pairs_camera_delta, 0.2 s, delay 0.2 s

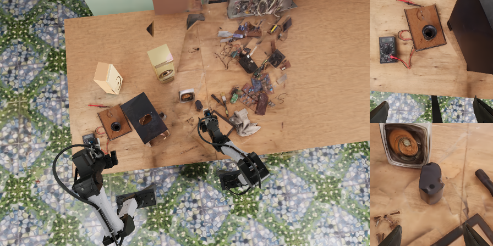R 120 -37 1264, -28 -65 70, 94 -34 5, 66. L -375 148 978, -9 -30 95, 98 -20 3, 92. Camera 1307, 0 -19 -98

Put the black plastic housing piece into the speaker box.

R: position x=-8 y=-18 z=+14 rotation rx=+0.3 ry=-0.2 rz=+0.0 grip=+2 | L: position x=+0 y=+0 z=+0
